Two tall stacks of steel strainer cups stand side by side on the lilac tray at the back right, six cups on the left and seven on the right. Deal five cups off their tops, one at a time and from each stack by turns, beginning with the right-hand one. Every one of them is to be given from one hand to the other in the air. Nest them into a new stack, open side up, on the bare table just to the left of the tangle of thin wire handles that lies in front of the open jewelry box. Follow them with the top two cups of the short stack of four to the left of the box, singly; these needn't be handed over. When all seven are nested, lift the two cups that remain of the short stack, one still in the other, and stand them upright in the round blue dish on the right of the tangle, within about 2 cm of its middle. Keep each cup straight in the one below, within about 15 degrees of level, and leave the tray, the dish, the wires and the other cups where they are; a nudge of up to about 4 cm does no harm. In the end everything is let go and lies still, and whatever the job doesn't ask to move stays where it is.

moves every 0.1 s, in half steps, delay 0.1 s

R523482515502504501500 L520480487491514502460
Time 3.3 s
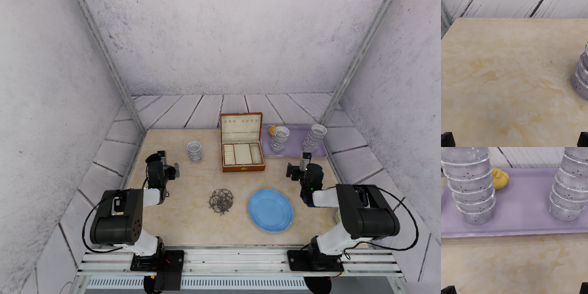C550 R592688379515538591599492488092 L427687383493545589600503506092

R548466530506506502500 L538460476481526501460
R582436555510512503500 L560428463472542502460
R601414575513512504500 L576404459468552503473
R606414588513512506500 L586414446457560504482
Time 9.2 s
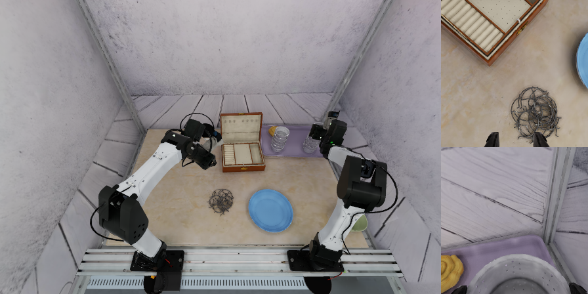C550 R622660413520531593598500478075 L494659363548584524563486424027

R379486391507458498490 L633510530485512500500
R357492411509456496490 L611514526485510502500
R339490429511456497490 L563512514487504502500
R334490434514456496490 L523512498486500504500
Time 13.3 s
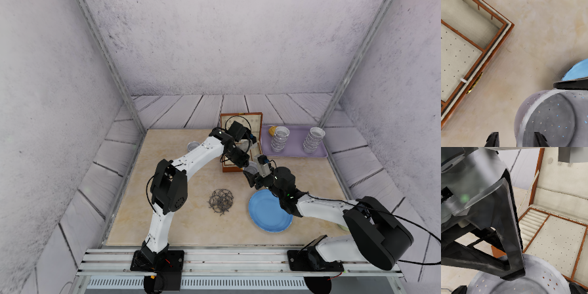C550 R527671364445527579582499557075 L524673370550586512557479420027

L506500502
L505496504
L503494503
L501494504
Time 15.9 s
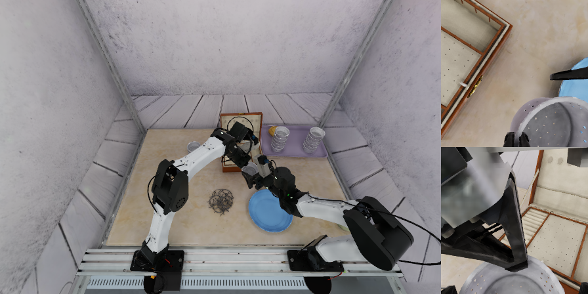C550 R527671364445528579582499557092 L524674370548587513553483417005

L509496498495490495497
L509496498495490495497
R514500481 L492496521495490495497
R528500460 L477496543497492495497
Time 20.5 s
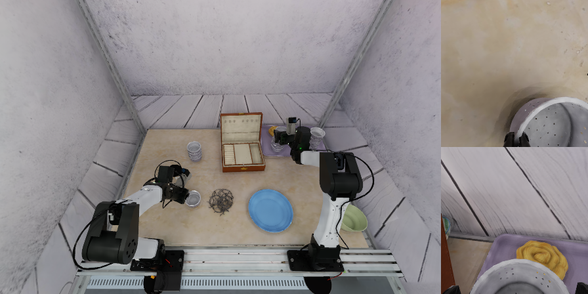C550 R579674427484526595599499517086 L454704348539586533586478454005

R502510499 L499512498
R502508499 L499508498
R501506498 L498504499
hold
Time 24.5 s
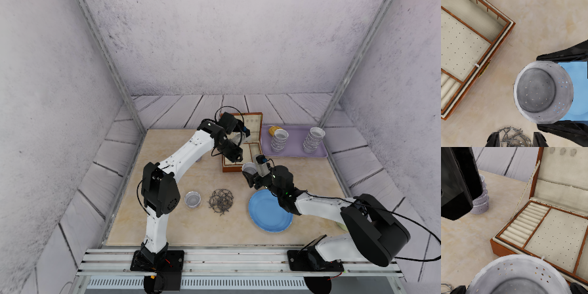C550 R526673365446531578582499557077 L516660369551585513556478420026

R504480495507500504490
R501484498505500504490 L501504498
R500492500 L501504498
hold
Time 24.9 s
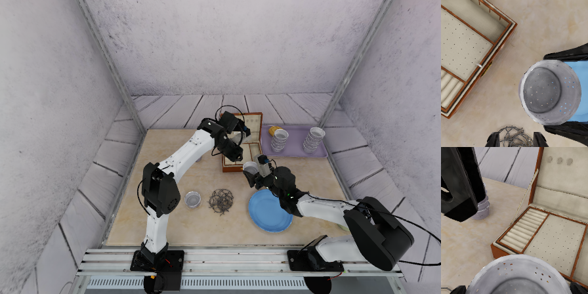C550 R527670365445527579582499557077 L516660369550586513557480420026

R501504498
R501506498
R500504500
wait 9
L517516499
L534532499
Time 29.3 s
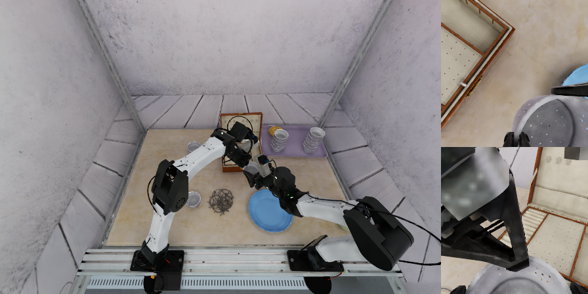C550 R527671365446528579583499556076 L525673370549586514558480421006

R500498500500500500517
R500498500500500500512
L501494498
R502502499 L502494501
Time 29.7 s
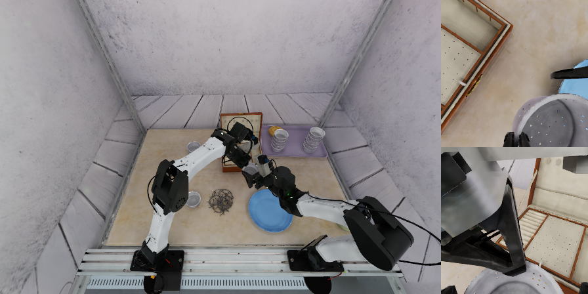C550 R527670365446528580583499556092 L525674369549586513556481419005

R502504499 L502494501
R515504477 L487494523
R529504456 L472494546
R555506447500504500500 L451496555499494498496
R574514451496508499500 L432498564501492498496
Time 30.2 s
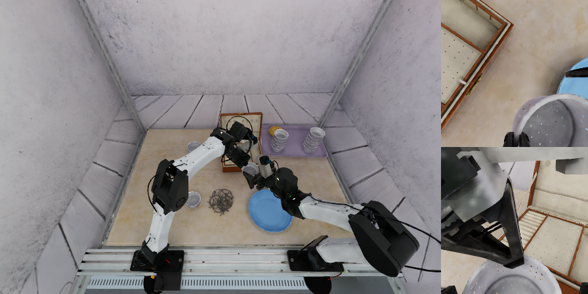C550 R530668360446525580583499556092 L523673373550586513556480420005

R602524492495518496500 L399510519499484502496
R621530526493526496500 L380518474499480502496
R634536547491532495500 L364514438499476502496
R632538548491532495500 L365480447512472495496
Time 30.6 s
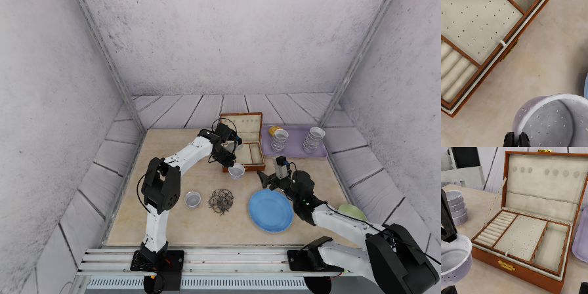C550 R550667365460524589591500541092 L502683368543590509565476428005

R627534549491530495500 L370466467521466491496
R626522555495528496500 L367476470519464493496
R626504561501528496500 L364492465515464498496
R626490567507528496500 L361502462511464499496
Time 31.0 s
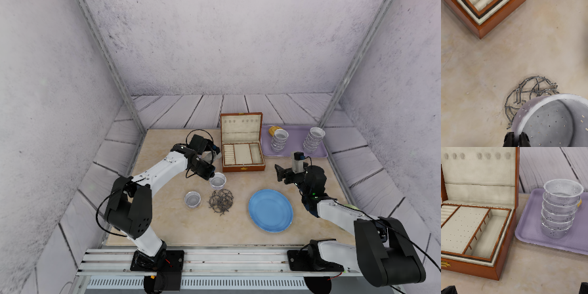C550 R574673373481531593598502520092 L480681358543588519575477438005

R626488567507528496500 L364510459510462501496
R628490568507530496500 L370514461510462503496
R628492570507532496500 L401526470510476503496
R630492570505534495500 L426538481510488503496
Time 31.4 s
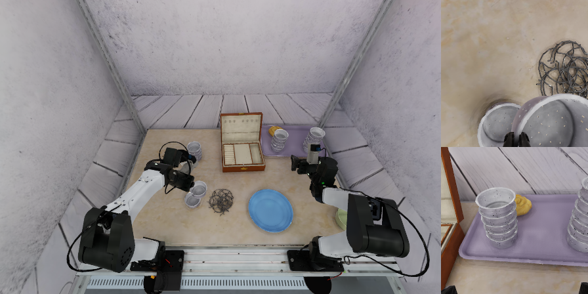C550 R596673384499530595600502501092 L458685348537589528587478455005

R627498580505538495500 L461530497508498502496
R629500589504542495500 L483514508510502501496
R603504592503540497500 L499494518513504499496
R583508588502536499500 L499492518511502499496
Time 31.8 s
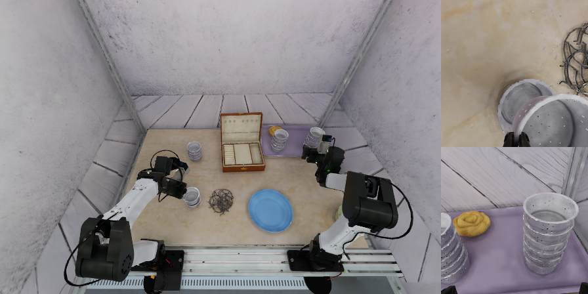C550 R615673399516528595599500483092 L454690346536589529588479456005

R553512555500526500500 L499494512509500498496
R534516526498518499500 L497494510507500498496
R516520502496512501500 L497494510
R509520498496508501500 L497494510
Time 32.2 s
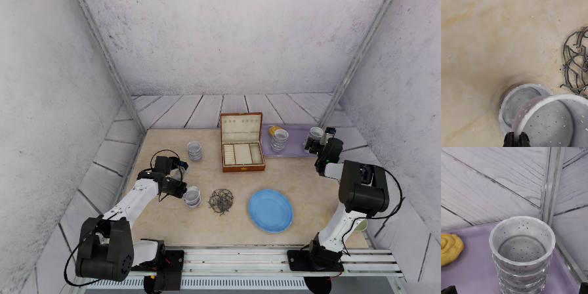C550 R622672407526526593596499474092 L454690347536588530587479456005

R504520499496506501500 L498494508
R502520501496504501500 L498496506
R502520501496504501500 L499496502
R500518500
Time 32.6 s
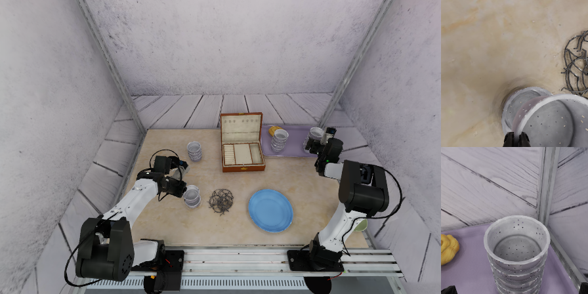C550 R623673406527527592596499472092 L453689348536588531587480456005

R499510502
hold
hold
hold
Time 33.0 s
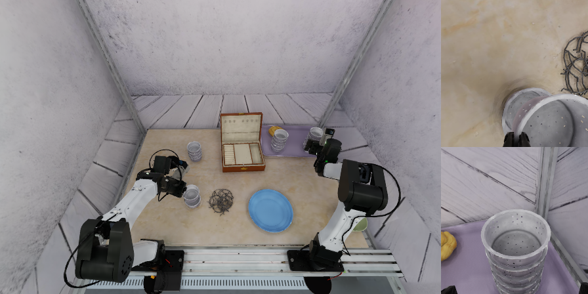C550 R623674406528528592596499471092 L453689348537587532587480455005

hold
R507502527 L499516502502500499496
R514504554 L497532503505500497496
R520504568 L497544503
R519506564 L500544508505500497496
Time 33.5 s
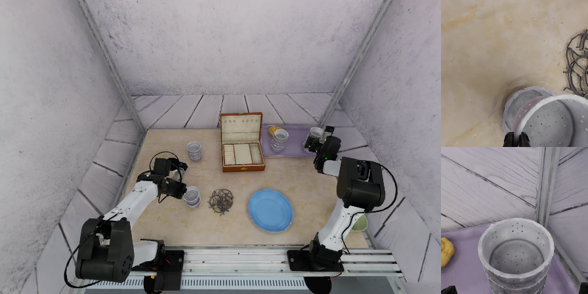C550 R625674414528526592596499471092 L453693347537587532587479456005

R518508555 L502536513507500498496
R518508555 L502534513
R512510537496500501494 L503524511
R507512521495500503494 L502522507
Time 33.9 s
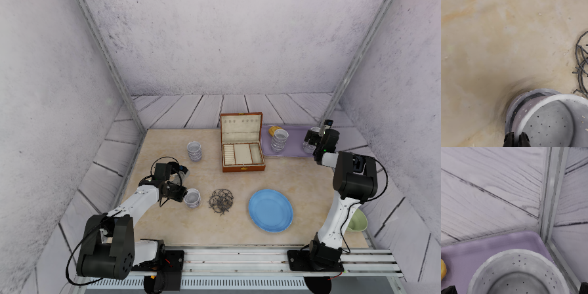C550 R628674424528526592596499471090 L453698347538586534587479455005

R501512502 L502512507
R500508500 L502508507
R500506500 L501508504
R500504500 L502510501
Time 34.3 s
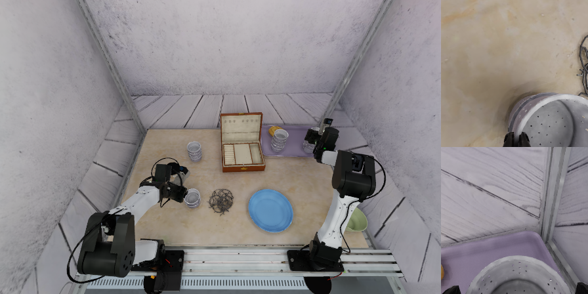C550 R628675424528528592596499471086 L453698348538585536587480455005

L500510500
L500508500
L498504499
hold
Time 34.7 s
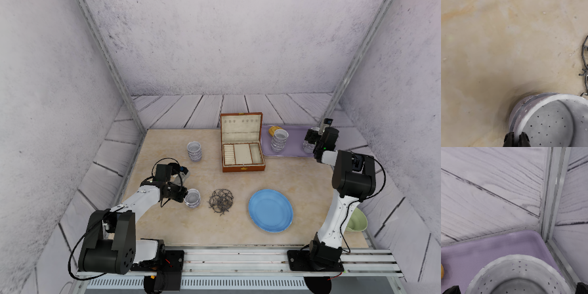C550 R628675424528528592596500471086 L453699348538586535587480455005

hold
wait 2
R500500500500498500480 L500500500499500502522
R500500500500498500480 L500500500499500502522
R500500500500498500489 L500500500500500500517
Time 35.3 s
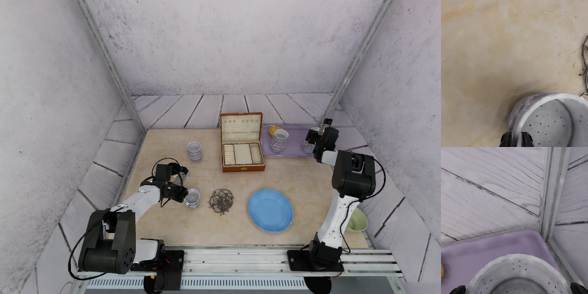C550 R628675424528528592596500471076 L453700348538586535587480455025

R500500500500500500491 L500500500
R500500500501500498491
R502500499501500498491
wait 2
R500474500 L500478500
R500450500 L500456500
R500424494 L509432505500502500500
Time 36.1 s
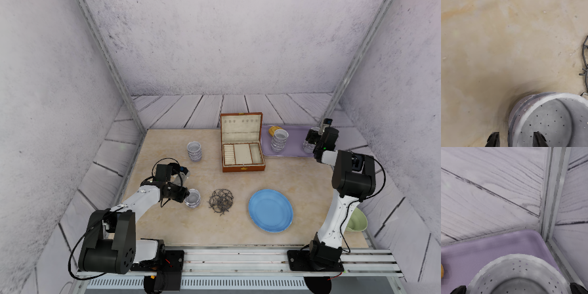C550 R628675424528529591596500471076 L453699348538586533587479455026

R497400489 L520412512502504501500
R481400443504488499490 L555410518502512501500
R468406401507478498490 L584416518498518501500
R430438372507468498490 L606422522496524501500
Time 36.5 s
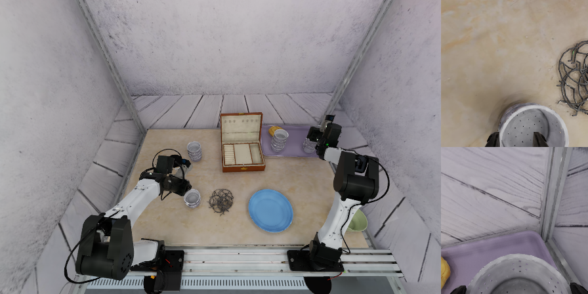C550 R625666419524530592597500474076 L461685352541585534583481448026

R405468365505462497490 L611426527493522502500
R369486390505456497490 L608428529493522502500
R345488410507452496490 L610426529495522503500
R329480428512450495490 L610428529495524503500
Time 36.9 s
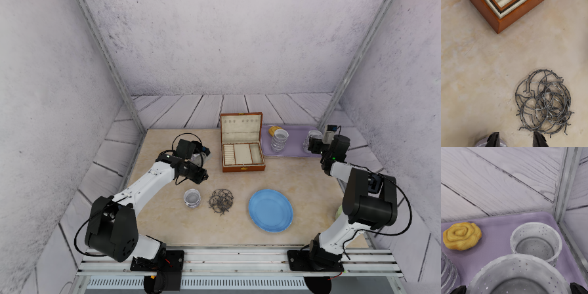C550 R611667399509533594600502490076 L482673358546584527574480435026

R326480432514452496490 L613434528495526505500
R332482431514456496490 L615444529495524505500
R337486429511460497490 L616454529494524507500
R340488427511460497490 L603472525492522506500
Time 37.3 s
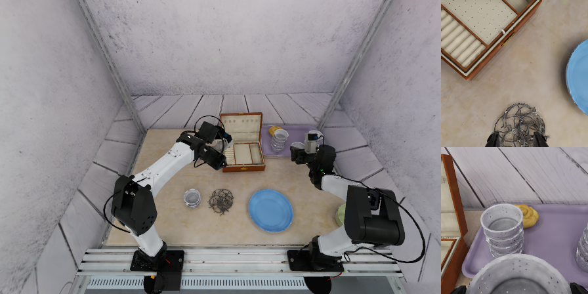C550 R582668389485532594599502515076 L504662366550584521563481425026

R344490426511462497490 L590486521492520506500
R350494428511466499490 L548500507492512506500
R354496427509468498490 L520504497494508507500
R358498428508470500490 L499502487495506505500
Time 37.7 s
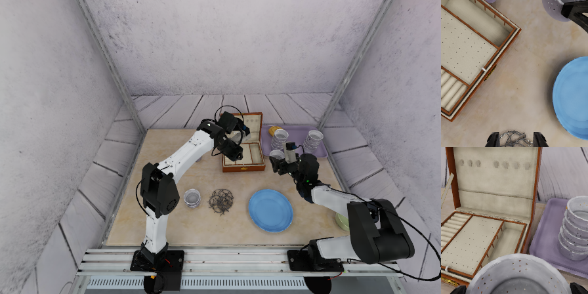C550 R554670377462531587592501540076 L516661370550585515558480421026

R362498429508472500490 L498496493
R380496439510478503490 L501496496
R396496448507482504490 L502496499
R444496470507492504490 L502496499
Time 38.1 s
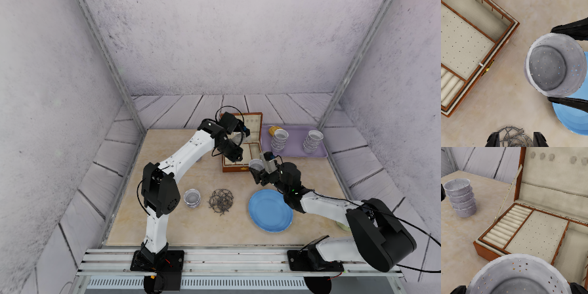C550 R530671366446530579582499557076 L515661369549586514559479422026

R479500486 L502496499
R503494497505506504490
R507494498503506503490
R509496496
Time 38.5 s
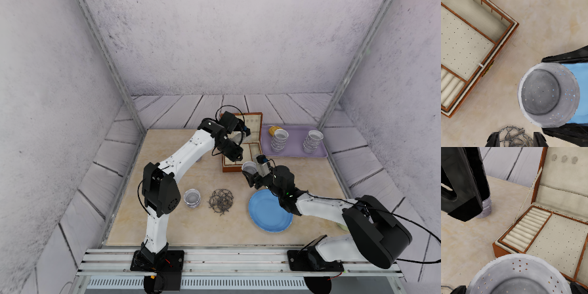C550 R526671365445529578581499558076 L515660369549586514557480421026

R505498495
R506498493
R505496495
R506498493
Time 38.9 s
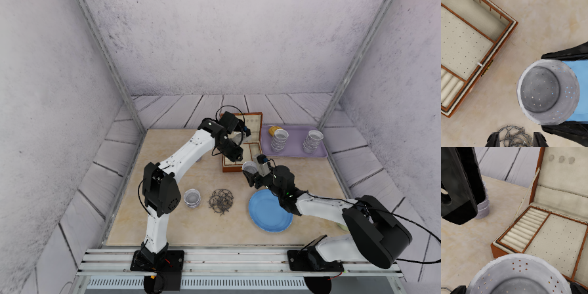C550 R527672365446529579582499557076 L516660369549586513557480420026

R504494495
R501490496
R499488498
R498490499
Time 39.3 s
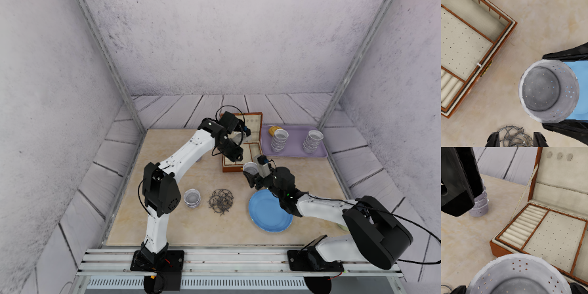C550 R527672364446529579582499557076 L516660369549586513557480420026

R498496499
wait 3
L516516501
L534534499
L544548500
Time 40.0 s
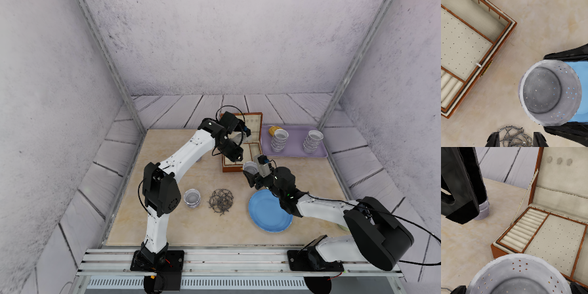C550 R527671364446528579582499557076 L517661369550586513556480420026

L543560502
L533566509
L527564516501494502500
L518548518501492502500
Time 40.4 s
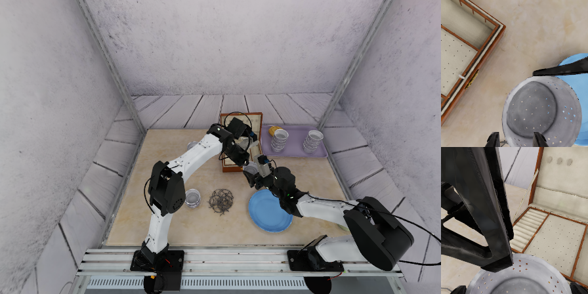C550 R527671364446528579582499557076 L524669368551586511554478419026

L511534513503492503500
L503520511504494501500
L498514508503494503500
L494514507501494502500
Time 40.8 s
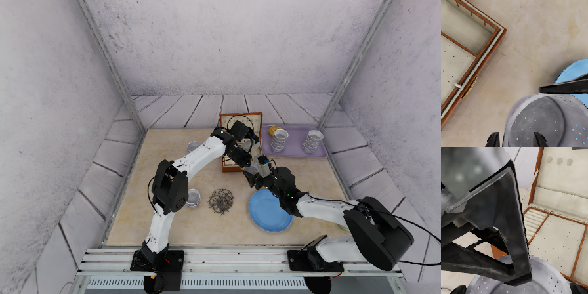C550 R527671364446528579582499557076 L526672369551585512554479419026

L495514505501494504500
L495514505501494504500
L493512504
L495508503
